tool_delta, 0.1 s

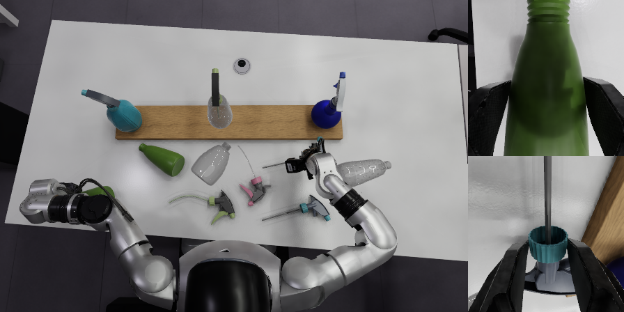R 200 812 156, 1 96 29, -21 -28 94, 28. L -460 809 31, -10 99 -9, -13 8 99, 50. Camera 859, -2 98 20, 100 2 0

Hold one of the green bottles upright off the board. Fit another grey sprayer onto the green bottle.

R510516492488499489472 L502535490485508505460
